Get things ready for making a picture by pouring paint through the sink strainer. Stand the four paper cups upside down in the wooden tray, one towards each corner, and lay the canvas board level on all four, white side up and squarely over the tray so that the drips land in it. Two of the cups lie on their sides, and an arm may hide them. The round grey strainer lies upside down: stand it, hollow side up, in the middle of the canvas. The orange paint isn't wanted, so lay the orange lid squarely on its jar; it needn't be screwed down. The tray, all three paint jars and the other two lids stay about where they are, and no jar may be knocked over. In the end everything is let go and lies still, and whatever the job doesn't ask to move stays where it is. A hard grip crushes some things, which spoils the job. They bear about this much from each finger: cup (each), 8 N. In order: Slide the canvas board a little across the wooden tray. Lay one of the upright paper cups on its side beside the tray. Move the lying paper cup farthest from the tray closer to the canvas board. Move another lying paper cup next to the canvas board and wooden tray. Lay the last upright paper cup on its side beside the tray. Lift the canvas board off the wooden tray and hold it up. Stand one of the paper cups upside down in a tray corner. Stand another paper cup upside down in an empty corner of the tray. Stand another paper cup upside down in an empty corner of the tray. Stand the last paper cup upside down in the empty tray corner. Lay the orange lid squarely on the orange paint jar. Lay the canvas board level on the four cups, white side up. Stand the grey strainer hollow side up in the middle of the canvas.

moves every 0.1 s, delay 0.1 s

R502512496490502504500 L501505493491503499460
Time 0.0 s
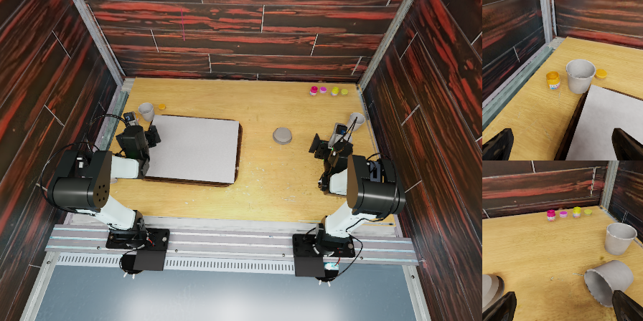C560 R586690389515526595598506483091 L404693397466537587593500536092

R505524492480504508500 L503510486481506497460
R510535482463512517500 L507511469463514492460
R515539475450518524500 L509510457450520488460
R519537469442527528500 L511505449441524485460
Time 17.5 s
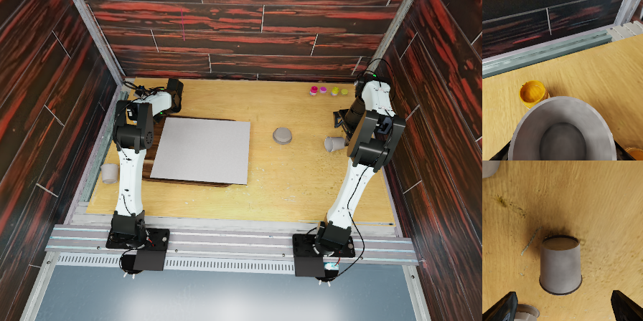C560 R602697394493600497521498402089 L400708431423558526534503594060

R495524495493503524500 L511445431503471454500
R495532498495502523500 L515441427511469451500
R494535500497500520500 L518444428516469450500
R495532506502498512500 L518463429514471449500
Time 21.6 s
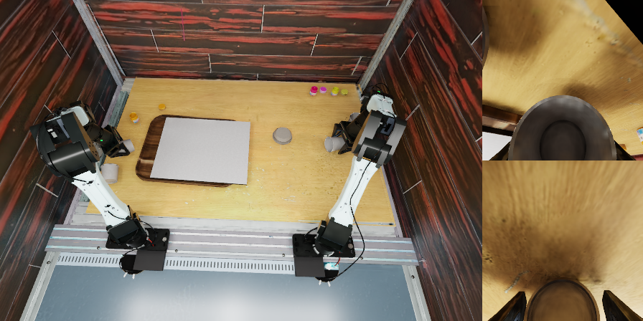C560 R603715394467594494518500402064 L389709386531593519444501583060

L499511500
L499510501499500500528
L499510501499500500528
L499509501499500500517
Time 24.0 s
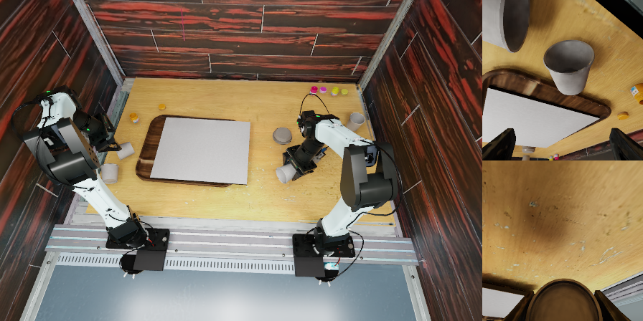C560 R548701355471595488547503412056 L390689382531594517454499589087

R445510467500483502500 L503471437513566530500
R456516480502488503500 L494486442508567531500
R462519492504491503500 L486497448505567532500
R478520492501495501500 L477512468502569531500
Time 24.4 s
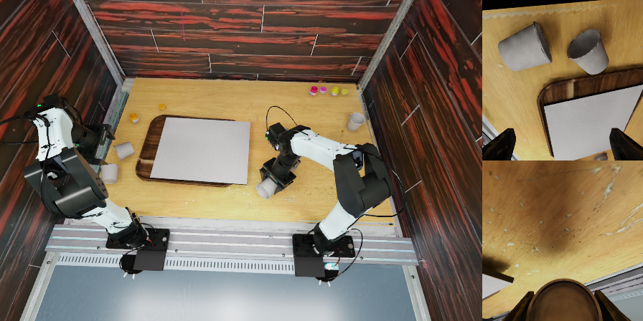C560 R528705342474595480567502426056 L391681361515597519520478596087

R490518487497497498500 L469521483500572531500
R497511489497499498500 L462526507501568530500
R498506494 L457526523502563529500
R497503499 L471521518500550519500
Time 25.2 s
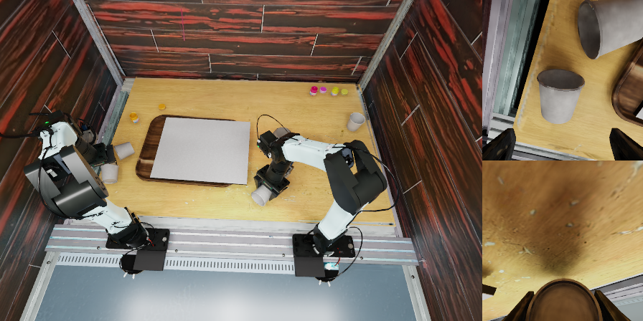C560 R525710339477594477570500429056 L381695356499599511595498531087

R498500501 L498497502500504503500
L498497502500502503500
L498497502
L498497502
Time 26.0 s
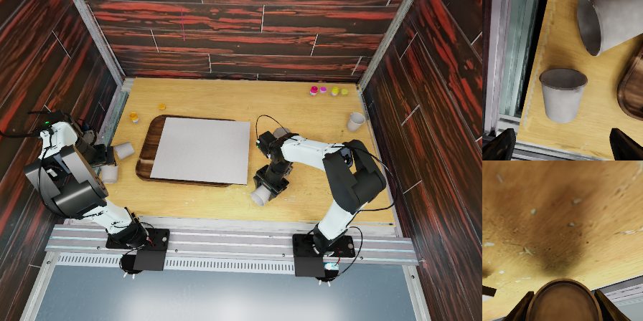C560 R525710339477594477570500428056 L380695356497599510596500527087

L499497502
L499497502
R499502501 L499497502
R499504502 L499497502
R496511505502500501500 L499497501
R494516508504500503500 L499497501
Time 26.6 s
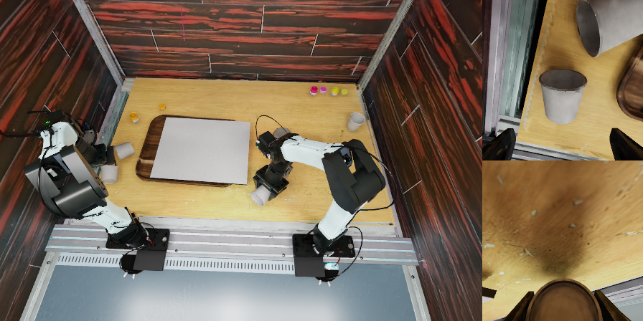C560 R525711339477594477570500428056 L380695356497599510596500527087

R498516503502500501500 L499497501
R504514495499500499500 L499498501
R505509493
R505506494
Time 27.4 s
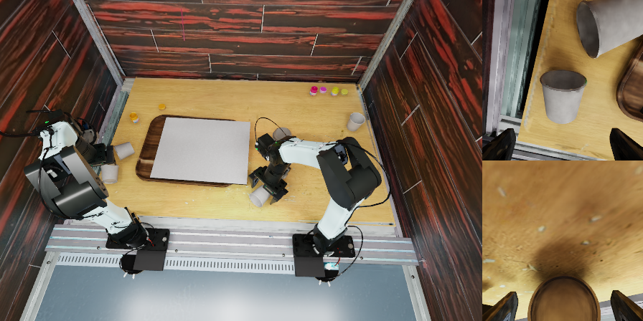C560 R524715340476594478570501428088 L380694356496599511596501527087

R503502497
hold
R501493501503497500500
R502486502507495500500
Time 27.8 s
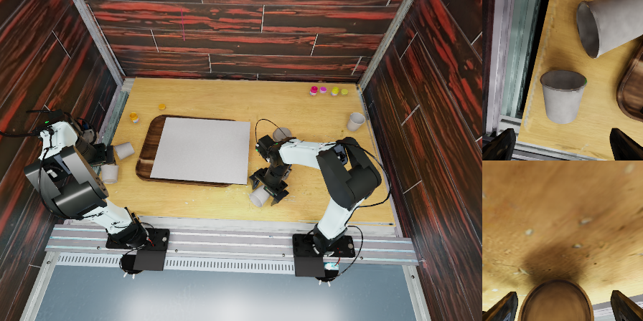C560 R525715339476594477570500428088 L380694356496599511596501527087

R506469503516488499500 L499505500499500499500
R511453504524481499500 L499510501498501499500
R519450515531482497500 L498523501494501498500
R527455525534486495500 L497536501490502497500
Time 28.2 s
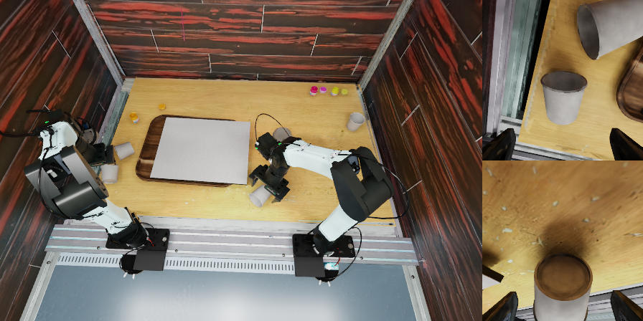C560 R524706340475596490577513437088 L380695357496599511596501527087

R538470542536493492500 L498545500489502497500
R546481554537498491500 L499545499490502497500
R555488567538504489500 L498540501495502499500
R556487576541507488500 L497537503499501501500
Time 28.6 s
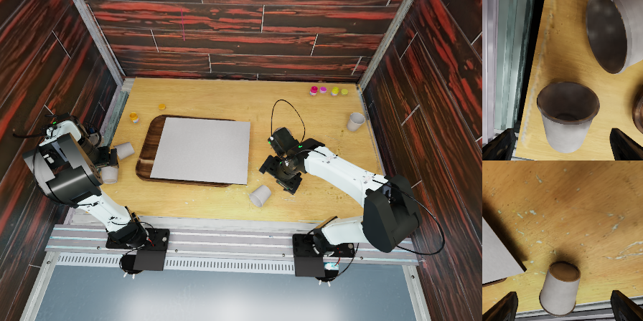C560 R535697348480596519581527448088 L378705359498600504597501525087

R557484580541508485500 L504530495497501499500
R559480581540509482500 L511523487495501496500
R561477581539511479500 L511517487494501496500
R564476580537512477500 L510514487494501496500
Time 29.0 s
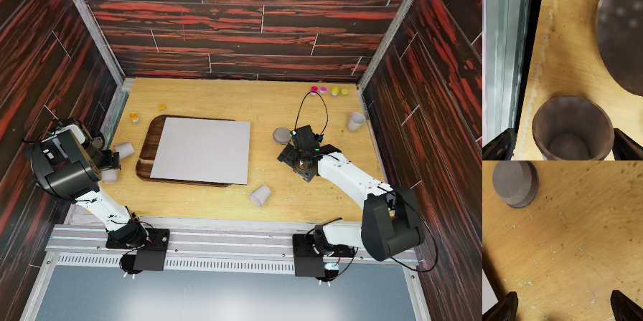C560 R554697366497587549579532448088 L378711359497600504597502525087

R566479577534514475500 L509513489495501496500
R568477575532515474500 L509512490495501496500
R569475572531516473500 L509512490495501496500
R570472569530517472500 L508512490495501496500
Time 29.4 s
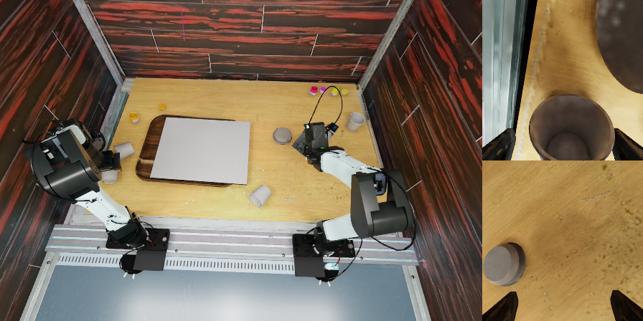C560 R573698384523572566579526444088 L378711359497600503597502525087

R571474564526518471500 L507511491495501497500
R571473561524519471500 L505507493496501498500
R570468561522520471500 L503503496
R568466558520520472500
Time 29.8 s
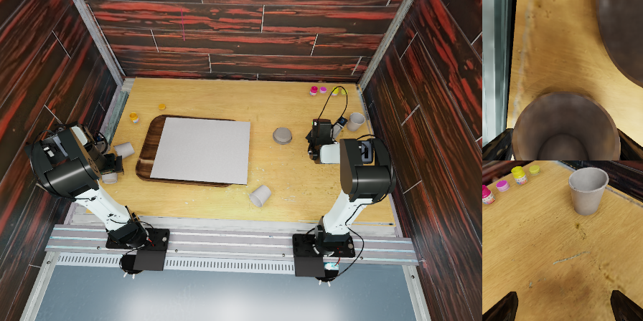C560 R593703399549555567575512435088 L380714357500600500597501524087

R560467549518519475500
R553471539516517479500
R540470525510513484500
R531468517504509488500
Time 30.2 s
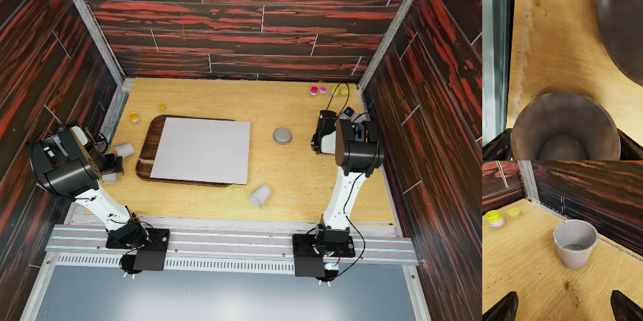C560 R609702412569537563567503426088 L380714356499600499597501524087

R520469510503506492500
R514476506503504494500
R510483502503504496500
R510484502503504496500
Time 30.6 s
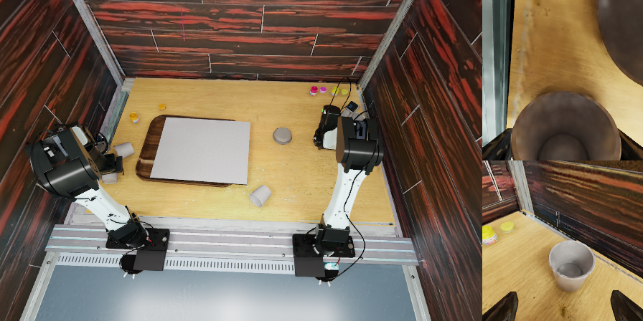C560 R613698415572532561565499424088 L380714356499600499597501524087

R510484502504504497500
R509483502504504497500
R508484503504503498500
R505486503504502498500
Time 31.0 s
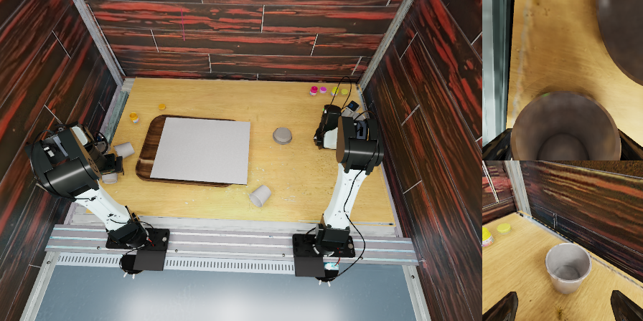C560 R614697415574531559563498422088 L380714356499600499597501524087

R503490502504501499500
R501492501503500499500
R500494501
R500496501
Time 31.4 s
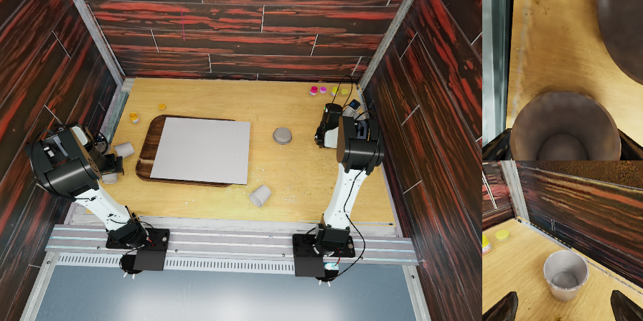C560 R615696415575529559562498422088 L380714356499600499597501524087

R499497500
R499498500
hold
hold
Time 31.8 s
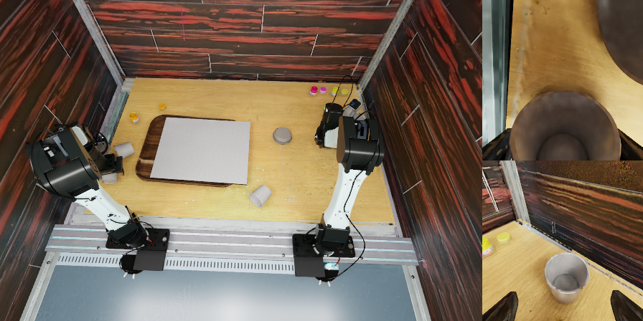C560 R615695416576528559562499422088 L380714356499600499597501524087

hold
hold
hold
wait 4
L500500500500500500467
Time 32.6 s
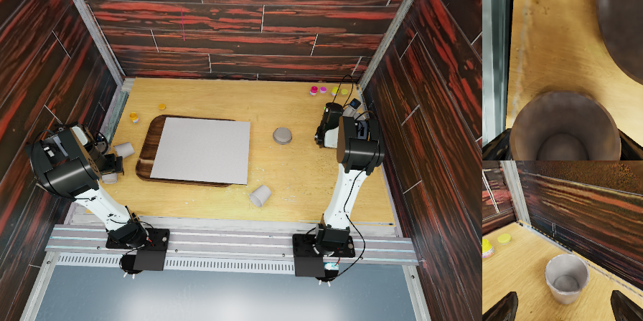C560 R615694416576528559562499422088 L380714356499600499597501524087

L500500500500500500467
L500500500500500500482
hold
hold
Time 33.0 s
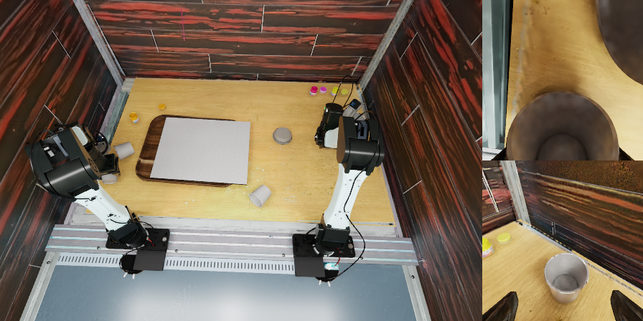C560 R615695415576528559562499422088 L380714356499600499597501524058

hold
L502492497499495499500
L504485494498490498500
R502504502 L512470491498478499500
R504508504 L517456491499467500500
R510520509 L530453493502465503500
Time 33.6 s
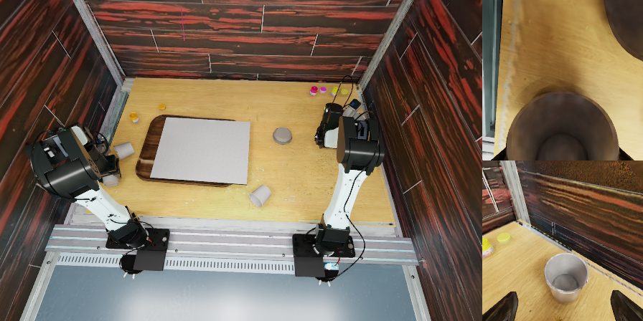C560 R615694415576528559562499422088 L383712353503600494594499533058

R516532513 L541459492504465504500
R521540517499500501500 L556474487504469503500
R521541518 L565487481502472501500
R518533519499498501500 L569495479501476500500
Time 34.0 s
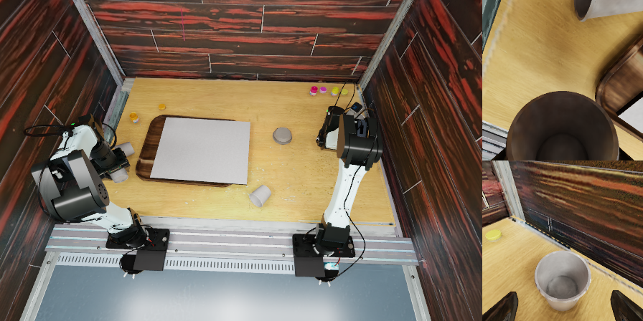C560 R620702417576529558561499421088 L397701351500600499583501555058

R515528519 L569497481501479500500
R513517517 L569498482501483500500
R512509514500499500500 L569498483501485500500
R508504510 L569499484500486501500
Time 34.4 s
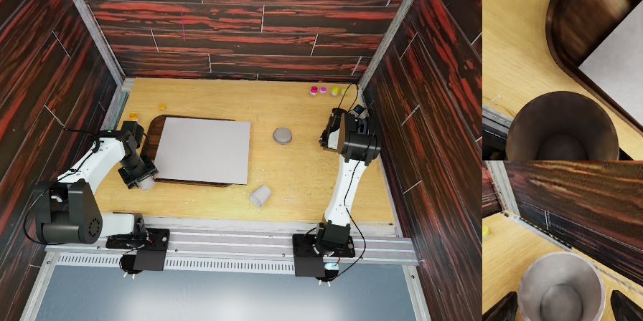C560 R626708421576529559561500421088 L422701343500600498580501560058

R504506507 L570500485500487501500
R501512504 L570501486500485501500
R501513503 L572500490502483501500
R501513503 L571500498505480499500
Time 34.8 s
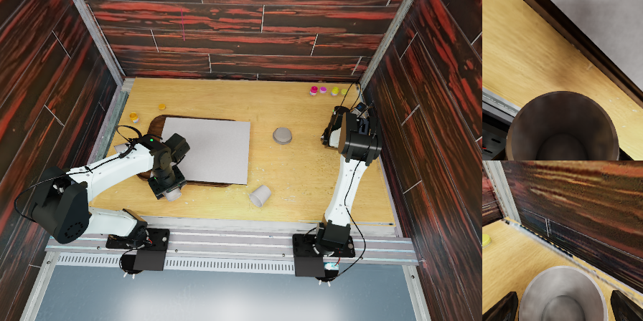C560 R627706422576527559561501421088 L446703334496600494581507559058

R501513503 L568503500507478497500
R501513502 L556508504507479495500
R501511500 L548511508508482493500
R501507499 L529506506506486495500
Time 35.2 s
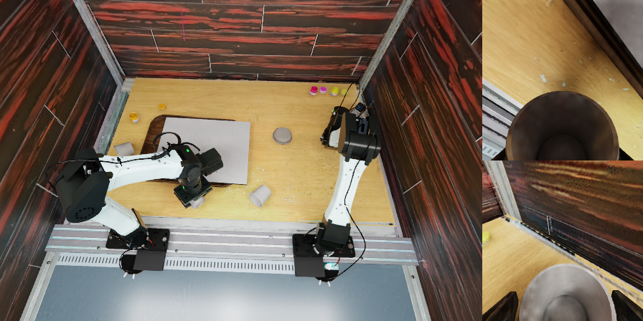C560 R627708423575528559562500421088 L464707330496600495574506567058

L514501502504491497500
L506496502503494498500
L503495503503495499500
L502495504503496499500
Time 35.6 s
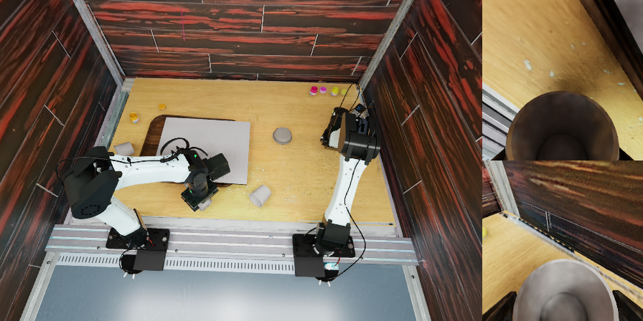C560 R627709423575529559562500421088 L469709329498600497569504572058

L502495504503497499500
L502495504503498499500
L502495504503498499500
L502495504502498499500
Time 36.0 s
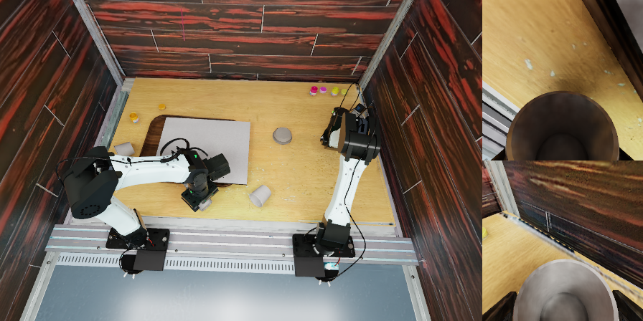C560 R627709423575529559562500421088 L469709329497600497568504573058

L502495504
L503496503
L503496503
L502497502
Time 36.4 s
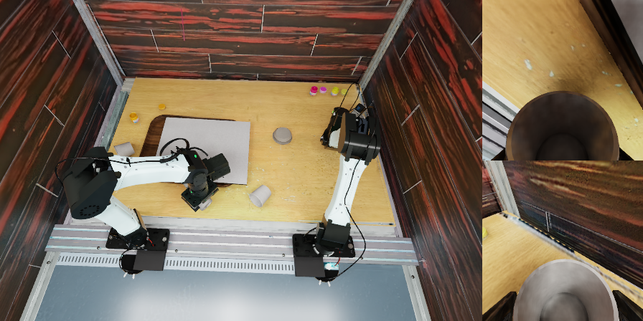C560 R627709423575529559562500421088 L469708329498600499567503574058

L501498501
hold
hold
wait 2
R500500500500500500470 L500502500
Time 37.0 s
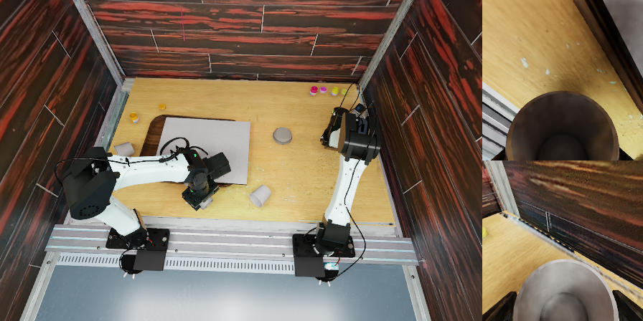C560 R627709423575529559562500421088 L470707330499600499567501574058

R500500500500500500470 L500504500500500499500
R500500500500500500484 L501508501
L502512501
L504517502501501498500
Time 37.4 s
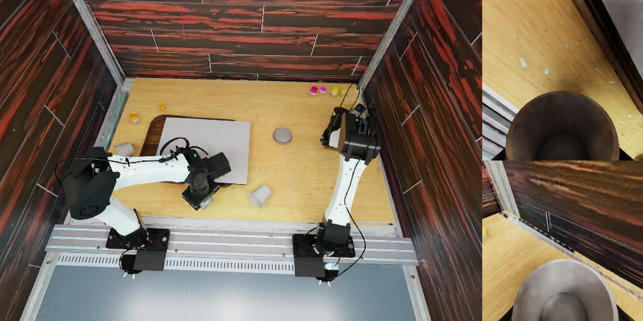C560 R627709423575529559562500421060 L470707330500600500567501574058

L504522502501501498500
R499494499495498499500 L498522499499501501500
R498488498489496499500 L492519495497501503500
R491475490477491496500 L492514495497501503500
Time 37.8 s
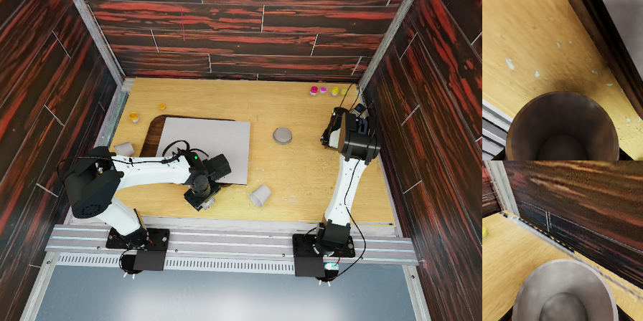C560 R627709423575530559562498422060 L471711331502600501567498574058

R484463482467486494500 L492512495498501503500
R468459470465480491500 L494510496498501502530
R454464461464475489500 L494510497498501502530
R440485450462470488500 L495510497498501502518
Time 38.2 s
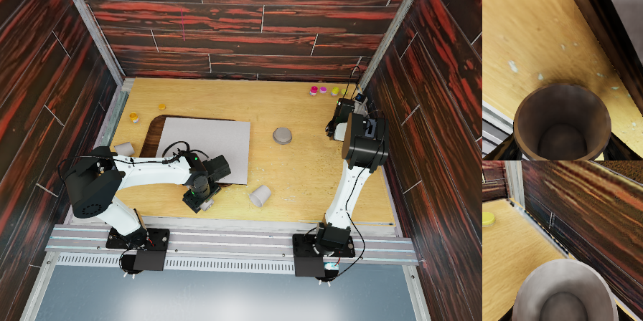C560 R625700421571540558569479430060 L471711330501600500567499574070

R430500448460466488500 L495510497
R427506444461463487500 L492501496498501504500
R429505443463461486500 L491491496499502505500
R431505440464459486500 L484471495501504508500
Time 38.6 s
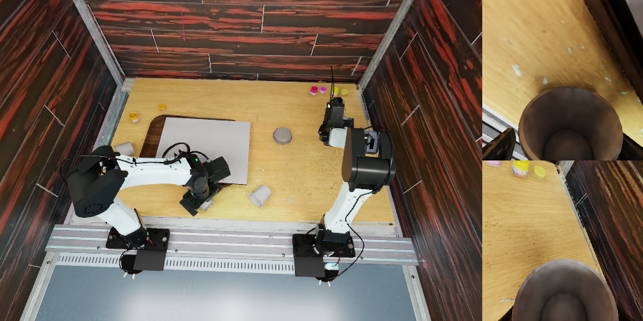C560 R605695407557555561581452467060 L470713330499600499567501574087

R432506438464457485500 L479453494503506511500
R433509436464455484500 L471441499506508509500
R435512433463453484500 L461440501508509509500
R437512433464450483500 L443449506508510510500
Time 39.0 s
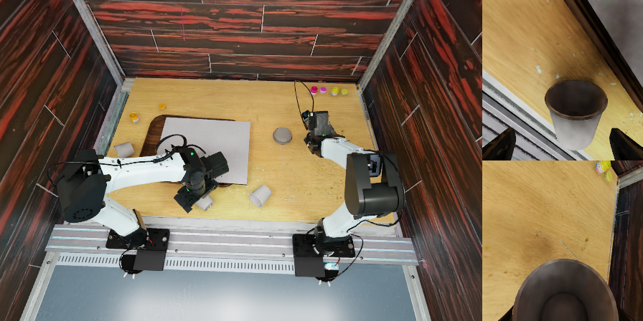C560 R578695391536571561574439527060 L465701330494600504570502571087

R439512432466449482500 L433456511508510509500
R440511432468447482500 L427461517509511509500
R442511432468445481500 L426465517509514508500
R444508436470444481500 L429471522509516509500
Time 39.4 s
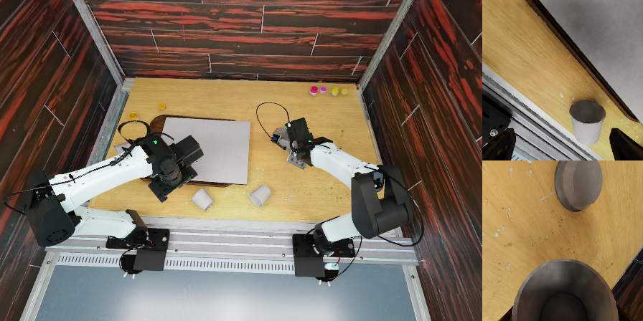C560 R555697374518584551536446576060 L447687336491599515573496568087

R443502440473443481500 L432475527509517510500
R442499444475442482500 L439481541510519511500
R443502443475442481500 L445483555512520510500
R446505442475442479500 L449486573515521509500
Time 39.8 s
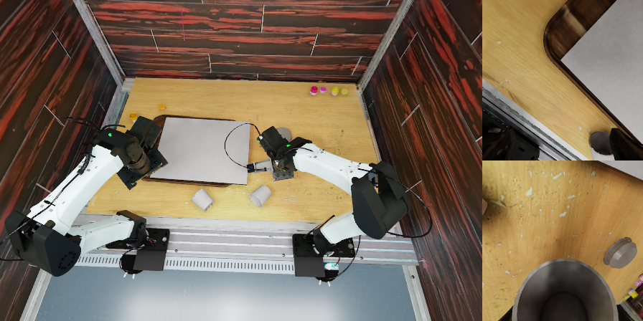C560 R533697359507593537476466591060 L424681345486596522576496565087

R447504441475442478500 L452488586517521509500
R449503443477445479500 L453490593518521508500
R453502445478448480500 L452489595519520509500
R461504453482456484500 L450489593520519509500
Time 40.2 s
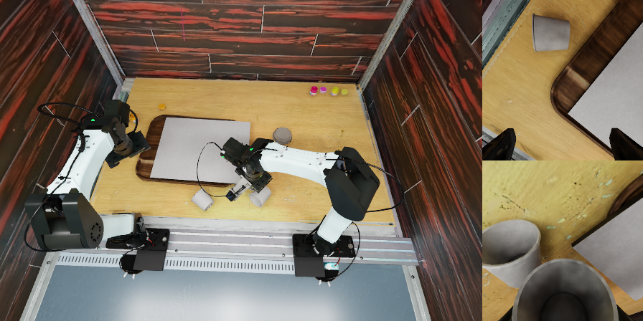C560 R509699345507597522424491565060 L406684365481594529582499557087

R467506460486463488500 L449488591519517509500
R478510472491474493500 L449488586518516509500
R483512481494482497500 L450487583517515509500
R492507487497489499500 L457487574517513508500
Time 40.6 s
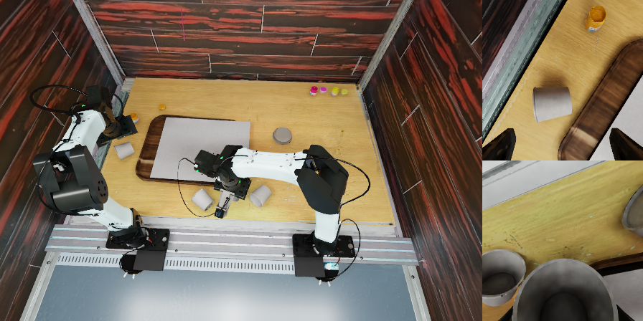C560 R496701337508599515407502536060 L392687385480591537588500548087

R494500491499492501500 L463488567516512507500
R498496491499495501500 L474480545513509505500
R502496492499496500500 L481472527510507504500
R504497492498498499500 L489470517508505504500
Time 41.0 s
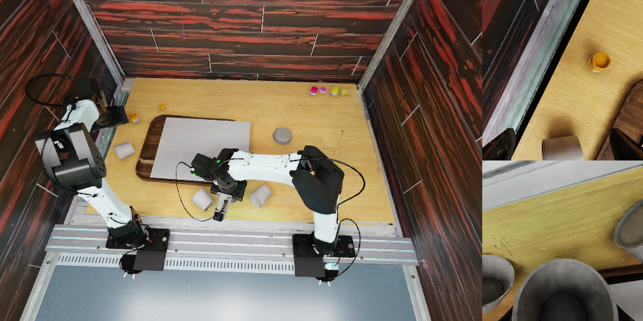C560 R493703335506599515404501529060 L380690401479587544591501541087

R505497492498498499500 L495475514507504503500
R506497492498498498500 L499482511506503501500
R506497492498498498500 L500486510505503501500
R507497492498498498500 L500485510506503501500
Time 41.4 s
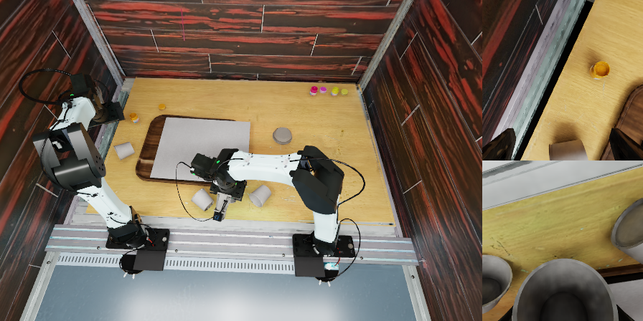C560 R492703335505599515404501528060 L377686403479586547592502539087

R507497493 L500485511506502501500
R506497495 L500486510506502501500
R505497497 L499487509505501501500
R504499498 L499490506504501501500
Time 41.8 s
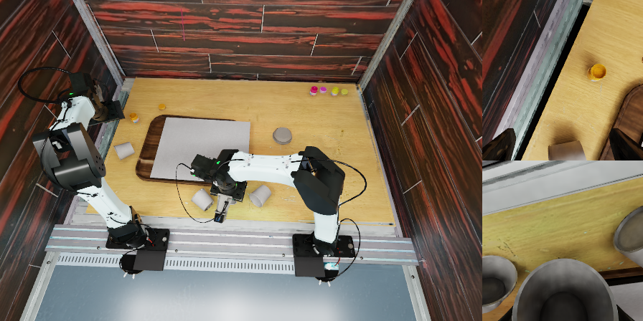C560 R493702334506599514404502526060 L378684404479585549593501537087

R502501499 L499493504503500501500
L499496502
L499497501
L500497500
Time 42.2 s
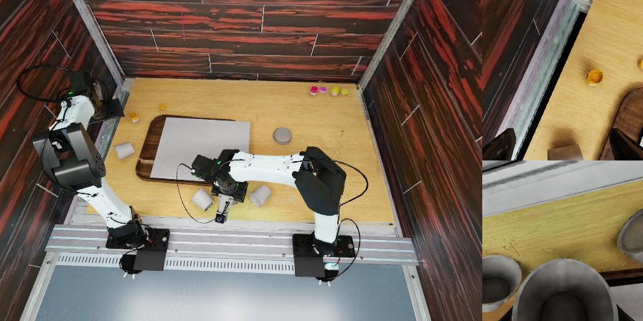C560 R494702333507599513404503526060 L377683405479584551593501537087

L500498499
hold
hold
hold
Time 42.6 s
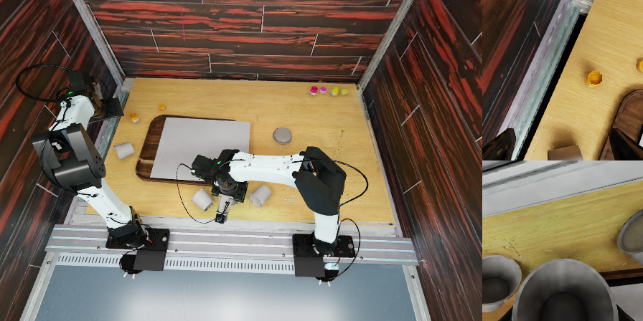C560 R494702333507599513404503526060 L377682406479583552593501537087

L500502499
L500502499
L500502499
L500502499
L500502499
R498502501 L500502499
R498504501500501501500 L500502499
R496509502501501502500 L500502499
R495514502 L501502499
R495519502501501502500 L501502499
R495521502 L501502499
